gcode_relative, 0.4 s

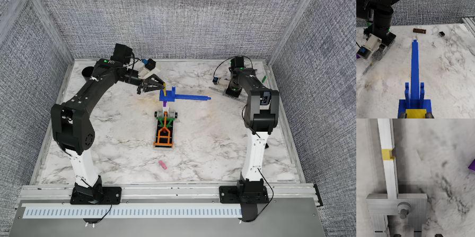R 517 -326 25, 33 -14 -93, 86 -37 36, 28. L 378 34 253, -6 -93 -36, -100 6 -1, 15. Camera -144 -15 923, 48 -2 -87, -1 -100 2

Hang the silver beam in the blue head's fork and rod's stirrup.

T1 G91 G1 X0.4 Y-0.4 Z-1.4
T2 G91 G1 X0.0 Y0.0 Z0.0 A0.0 B0.0 C0.0 S0.0
